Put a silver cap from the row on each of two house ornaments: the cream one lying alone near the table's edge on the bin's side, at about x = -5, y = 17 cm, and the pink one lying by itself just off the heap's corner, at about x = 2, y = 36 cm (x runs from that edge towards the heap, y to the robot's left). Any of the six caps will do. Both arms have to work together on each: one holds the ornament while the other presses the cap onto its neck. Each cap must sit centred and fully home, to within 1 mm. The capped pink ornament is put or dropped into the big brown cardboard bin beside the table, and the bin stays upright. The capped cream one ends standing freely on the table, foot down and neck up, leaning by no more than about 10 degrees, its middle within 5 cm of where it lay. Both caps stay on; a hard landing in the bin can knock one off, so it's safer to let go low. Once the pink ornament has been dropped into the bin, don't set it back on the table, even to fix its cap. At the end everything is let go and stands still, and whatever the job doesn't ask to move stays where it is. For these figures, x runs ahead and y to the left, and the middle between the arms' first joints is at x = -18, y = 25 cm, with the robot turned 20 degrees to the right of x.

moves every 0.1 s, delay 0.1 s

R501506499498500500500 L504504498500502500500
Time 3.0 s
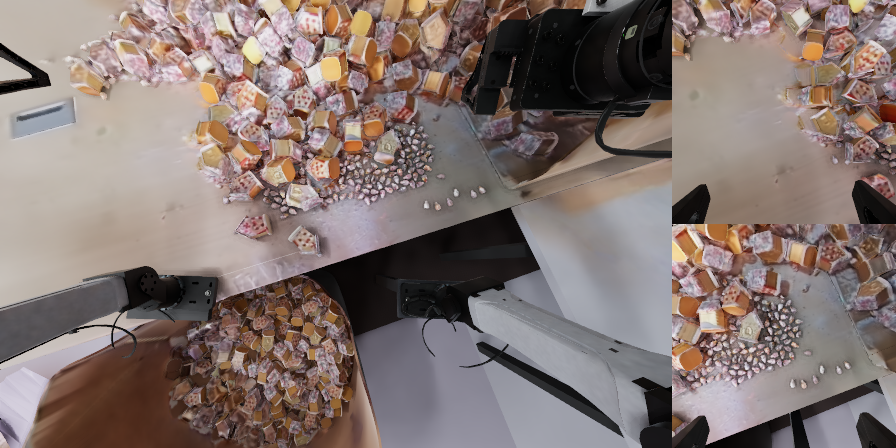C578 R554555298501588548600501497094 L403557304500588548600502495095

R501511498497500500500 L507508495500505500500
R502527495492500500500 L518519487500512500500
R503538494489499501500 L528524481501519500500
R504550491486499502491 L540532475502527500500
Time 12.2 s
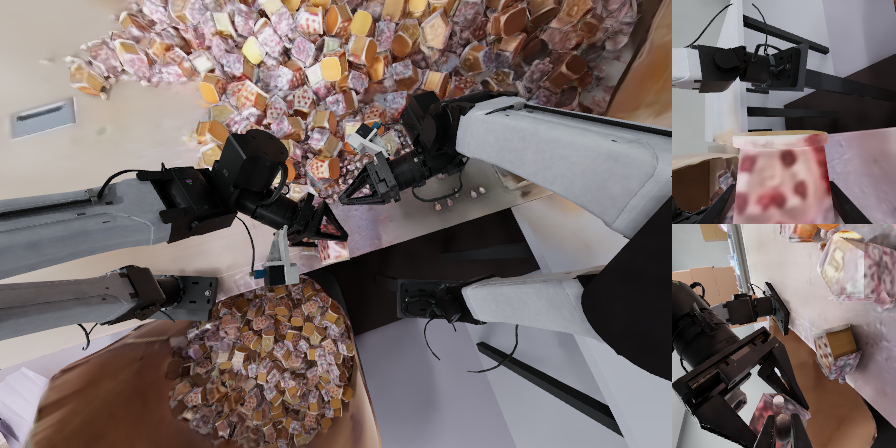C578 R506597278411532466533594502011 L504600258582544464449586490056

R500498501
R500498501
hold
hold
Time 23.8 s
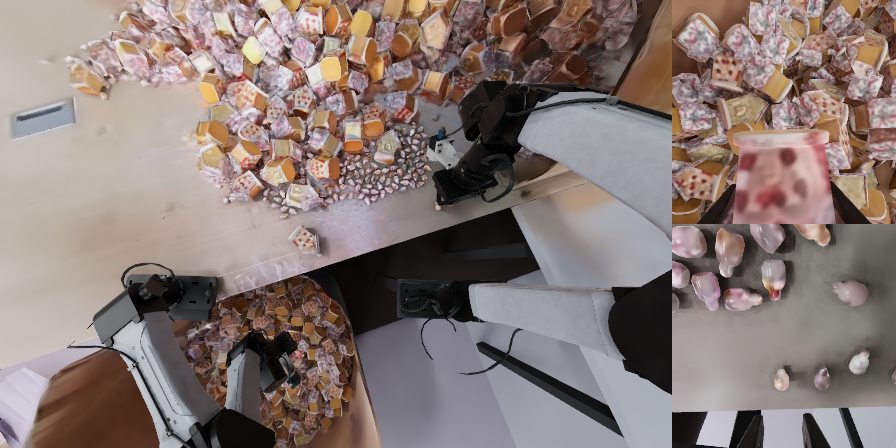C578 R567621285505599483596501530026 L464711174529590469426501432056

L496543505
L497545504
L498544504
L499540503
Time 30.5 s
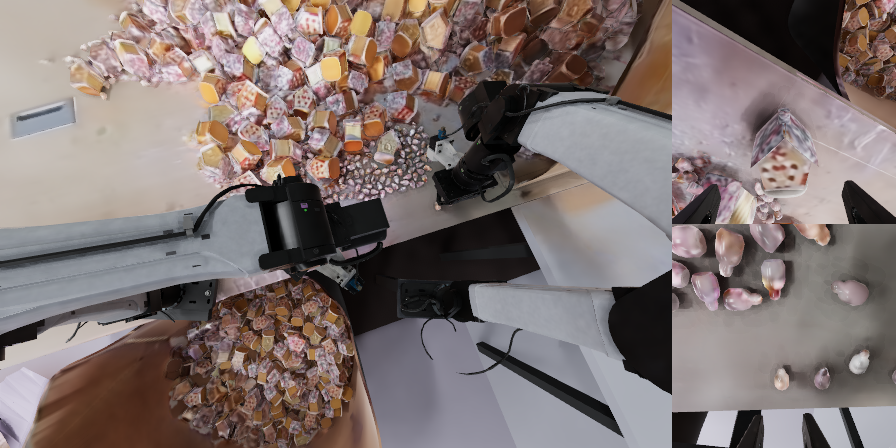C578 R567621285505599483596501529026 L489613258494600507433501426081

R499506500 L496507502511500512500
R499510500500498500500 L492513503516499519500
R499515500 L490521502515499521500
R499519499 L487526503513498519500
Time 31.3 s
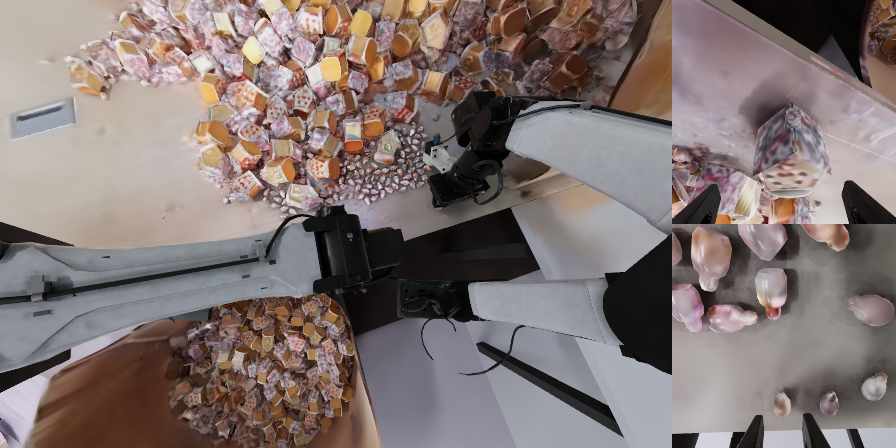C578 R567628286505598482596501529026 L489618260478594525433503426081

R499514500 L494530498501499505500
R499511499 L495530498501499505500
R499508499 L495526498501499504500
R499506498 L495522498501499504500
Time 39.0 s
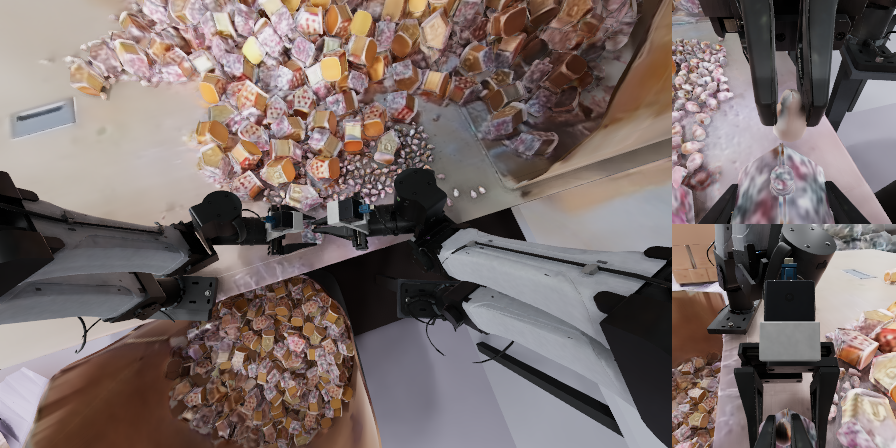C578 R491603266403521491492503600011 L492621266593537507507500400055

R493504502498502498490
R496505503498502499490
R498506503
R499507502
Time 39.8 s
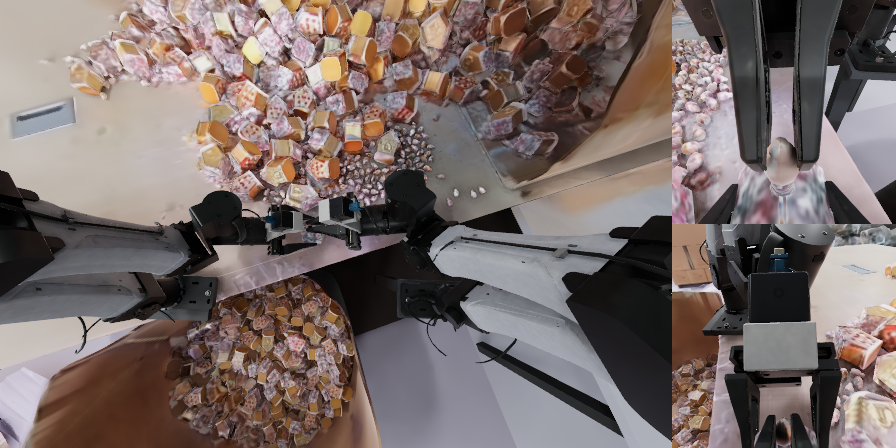C578 R489605267403521492493505600011 L492621266593537507507500400055

R501507499
R501506498
R502507498
R502506498
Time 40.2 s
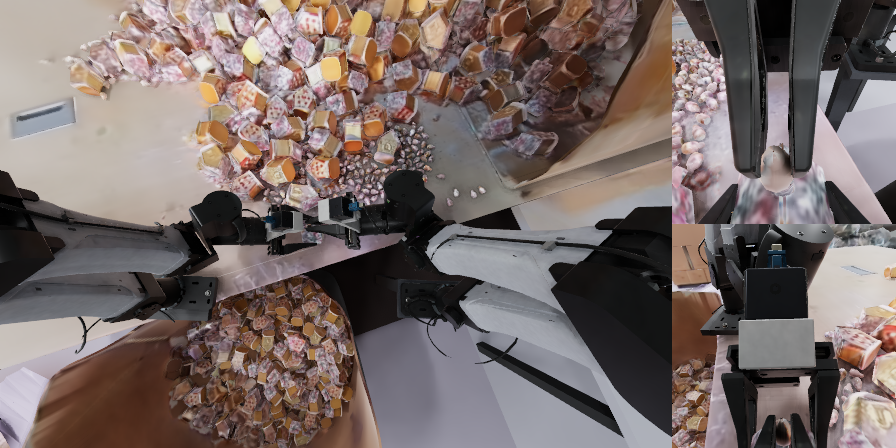C578 R488605267402521492493504600011 L492621266593537507507500400055

R502507498
R502507498
R502505498
R501503499
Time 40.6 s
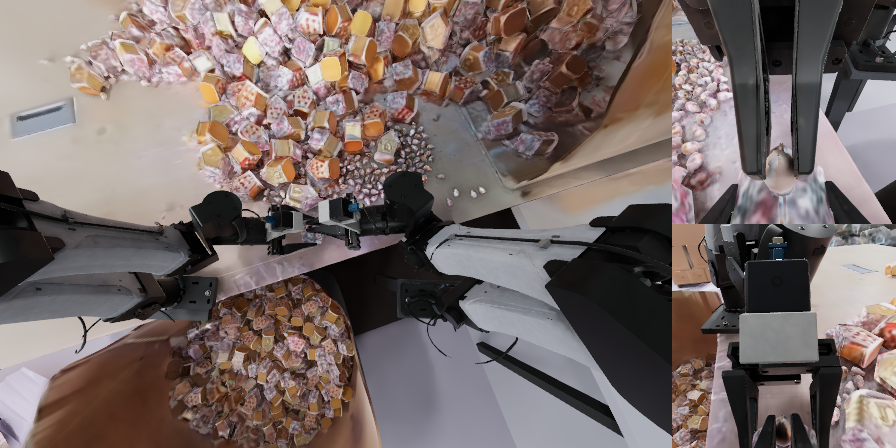C578 R489606267403521492493505600011 L492621266593537507507500400055

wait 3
R501502499
R501504499
R500506499
R500509499
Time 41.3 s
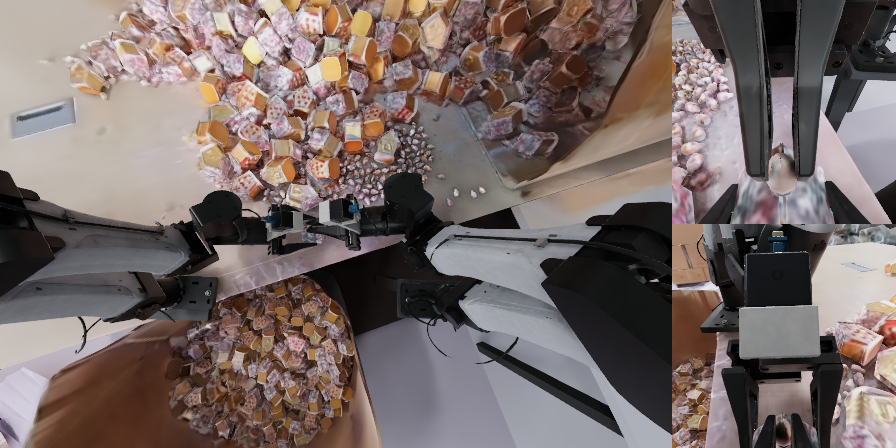C578 R489607267403521493494505600011 L492621266593537507507500400055

R500512499
R500513499
R500513500498500498490
R500513499497500497490
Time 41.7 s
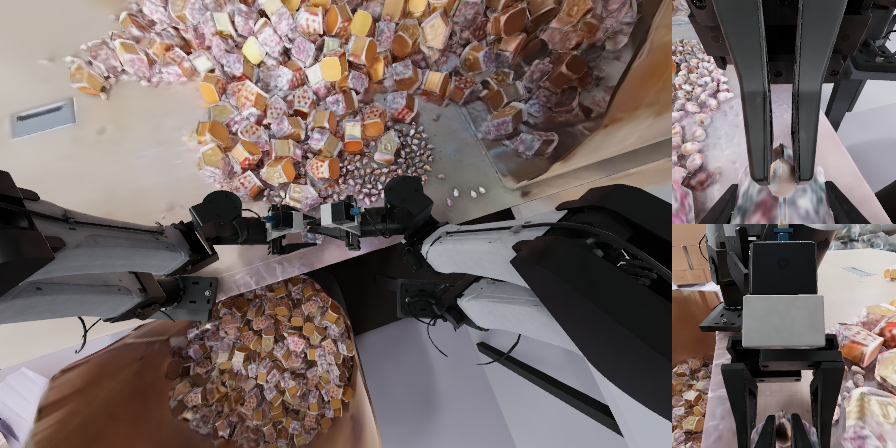C578 R489608267402519492493502600011 L492621266593537507507500400055

R500512499497501496490
R500512499496501496490
R500512499496501496490
R500512499496501496490
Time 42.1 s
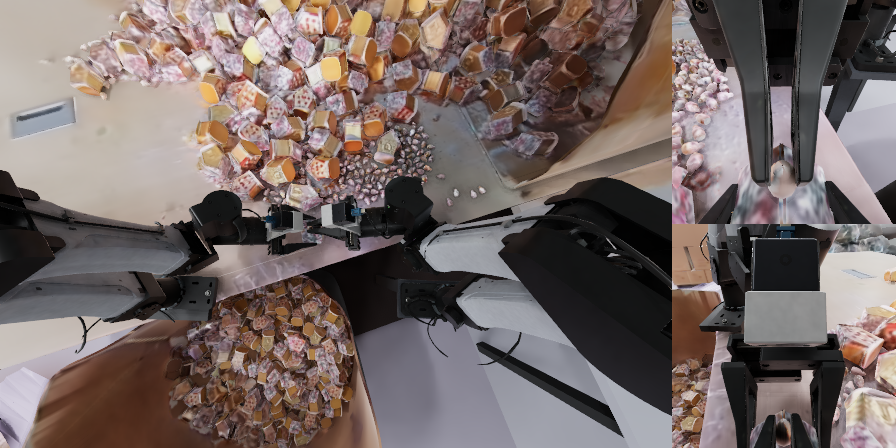C578 R489608267402518492492501600011 L492621266593537507507500400055

R500512499496501496490
R500512499496501495490
R500512499496501495490
R500512499496501495490
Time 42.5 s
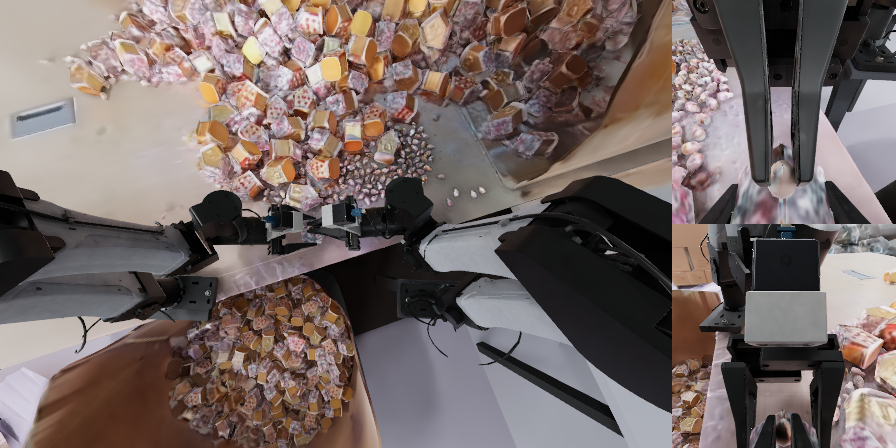C578 R489608267402518492493501600011 L492621266593537507507500400055

R500512499496501495490
R500512499496501495490
R500512499496501495490
R500512499496501495490
R500512499496501495490
R500509499495501495490
R500505499495501495490
R500502499496501496524
R500499499496500496524
R501499500497500497519
R500494502
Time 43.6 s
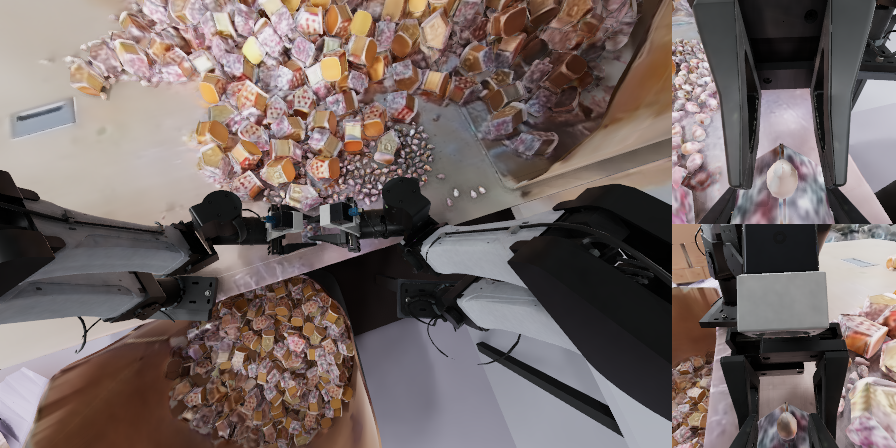C578 R489610266403523493494507600034 L492621266593537507507500400055

R501490503 L499500500500500500521
R503489504503499502500 L499500500500500500521
R512483505504500503500 L500498501501500499515
R519481504504499503500 L506484504505500494500
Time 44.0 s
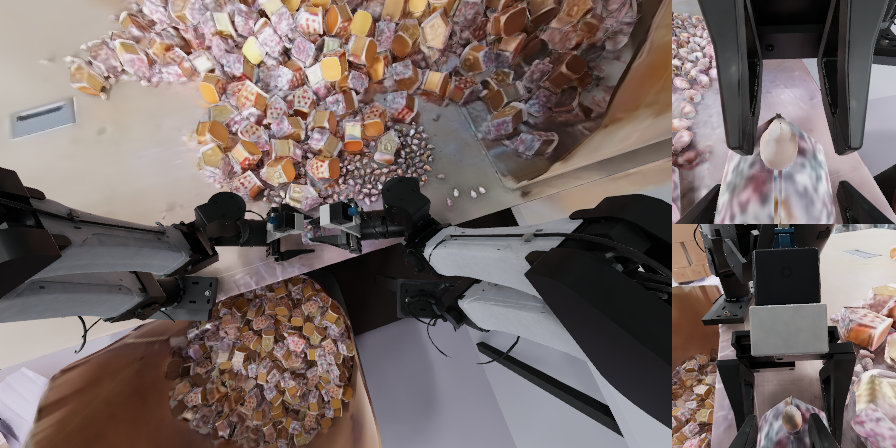C578 R491610266403524493495509599034 L490626264590544505508495400075

R528479502504498503500 L505477505506500492500
R532481497502496502500 L502474505506500492500
R533485493501495501500 L492467504505500493500
R530488490499494500500 L483464502504501495500
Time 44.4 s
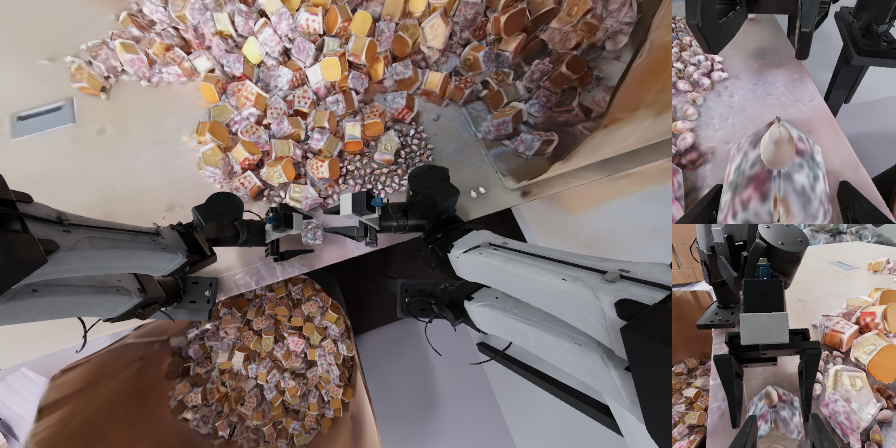C578 R500603270403522498499504600034 L489622265591541507509498400075

R522492489498493500500 L476463499503502496500
R515492490499493501500 L473468494501504498500
R507492492500493502500 L477482490498505501500
R503491493501494503500 L482493489497505503500
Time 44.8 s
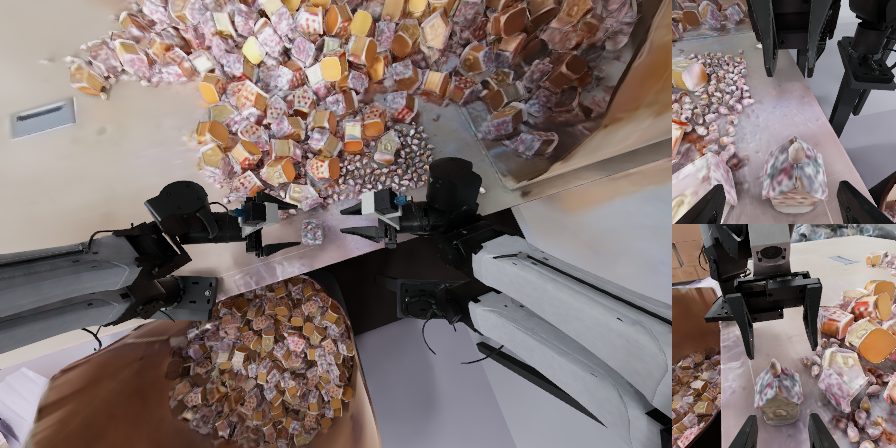C578 R506603268403525496498508600034 L482609268593535512512503401075

R500489496503495503500 L490501488496505503500
R500487499504496504500 L496501492498504501500
R500486501505497504500 L500496495500504499500
R499485502505497504500 L502493497502504497500
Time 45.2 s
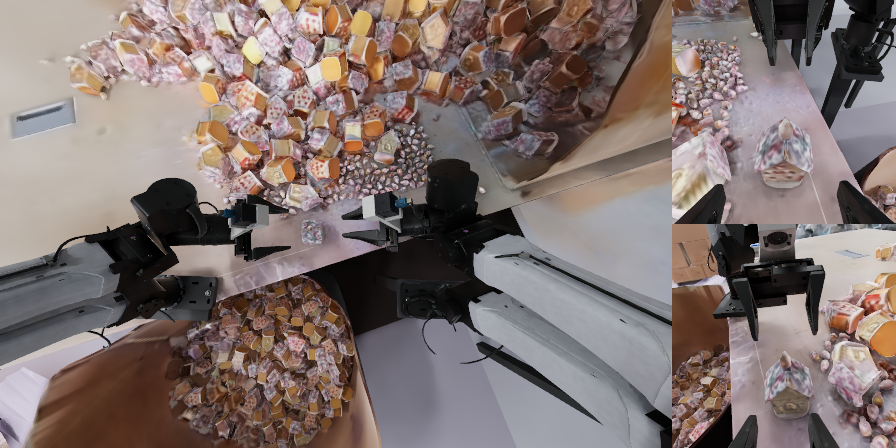C578 R506603267403525493495510599034 L479611265591541509511498401075

R499487501504498504500 L502491498502503496500
R500492500503498503500 L503490500503503496500
R500497500 L503490500503502496500
L503490501503502496500
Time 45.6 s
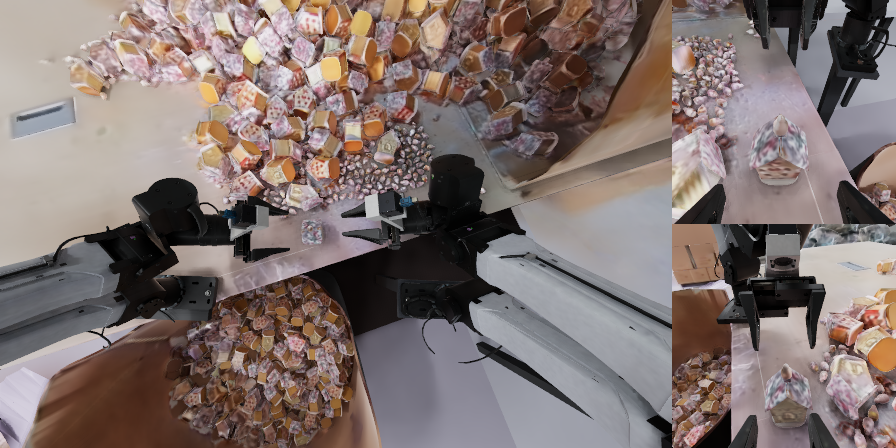C578 R506600267403522492493506600034 L479611265591541507509497400075

L503491502503501497500
L502494502503500498500
L502495502
L501497502
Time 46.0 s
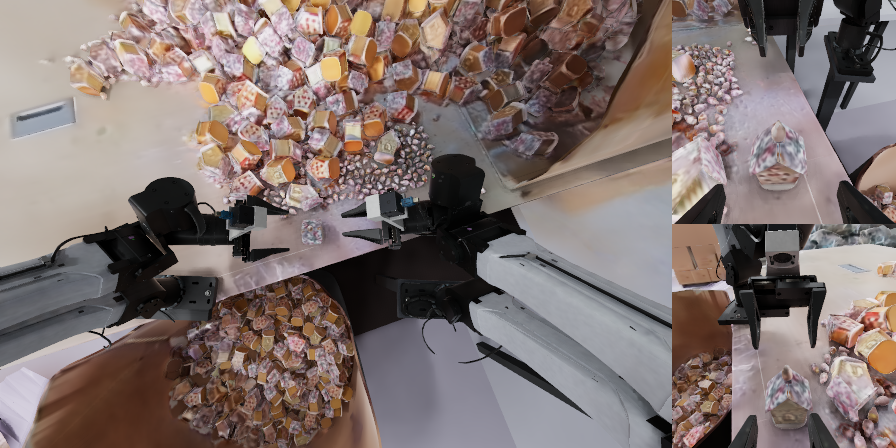C578 R506600267403521492493505600034 L479609265592538507508499400075

L501499501
hold
hold
L500500502
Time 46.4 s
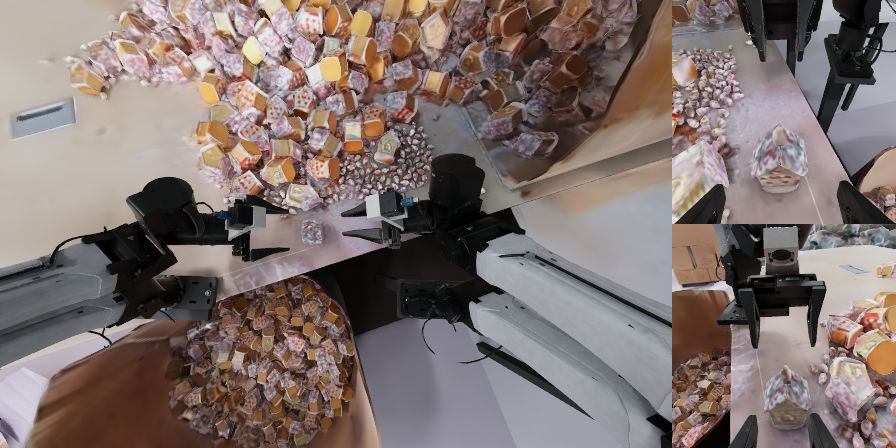C578 R506600267403521492493505600034 L479609265592538507508500400075

L500500502
L500500502
hold
hold
hold
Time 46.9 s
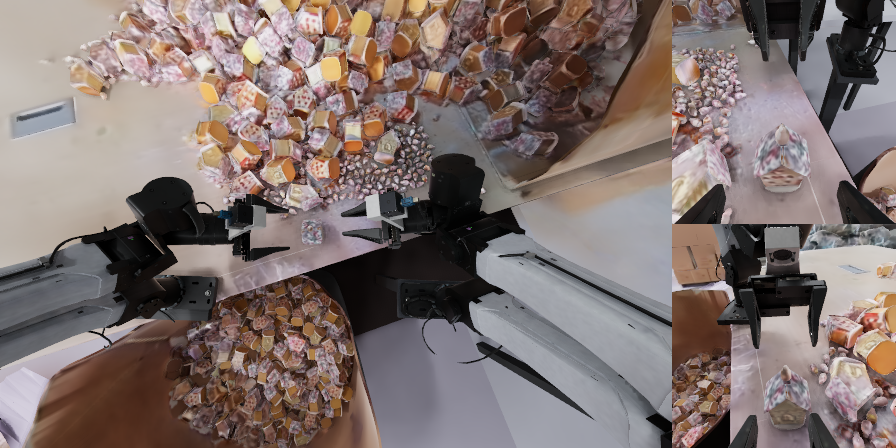C578 R506600267403521492493505600034 L479609265592538508509500400075

hold
hold
hold
hold
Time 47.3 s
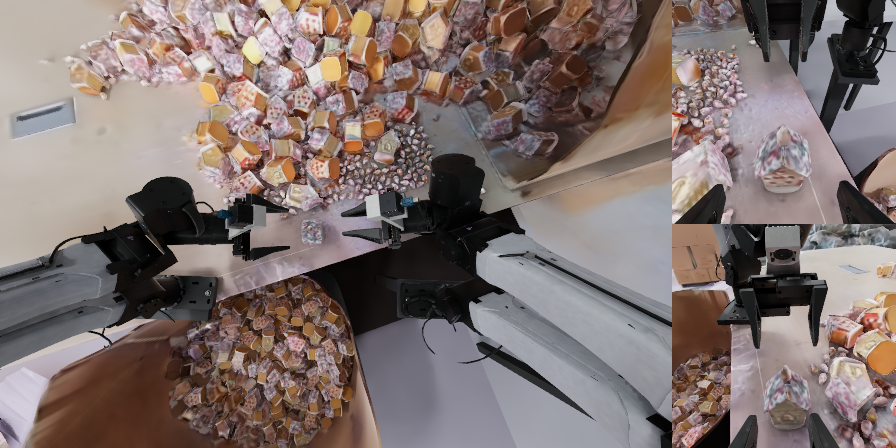C578 R506600267403521492493505600034 L479609265592538508509500400075

hold
hold
hold
hold
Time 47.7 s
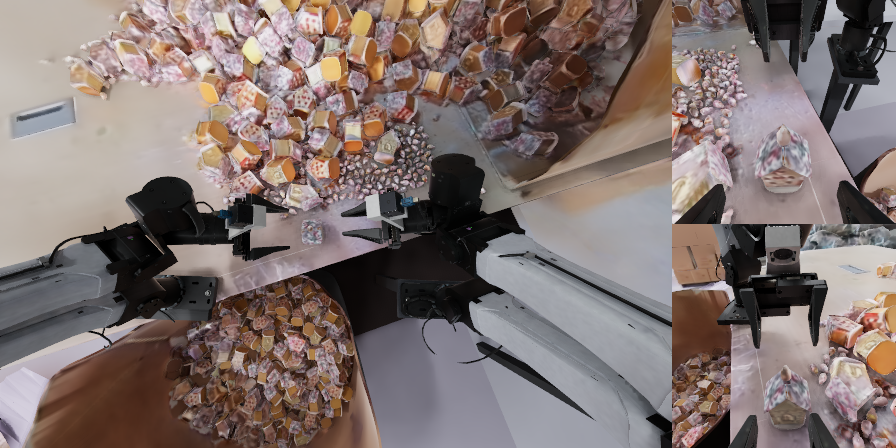C578 R506600267403521492493505600034 L479609265592538508509500400075

done
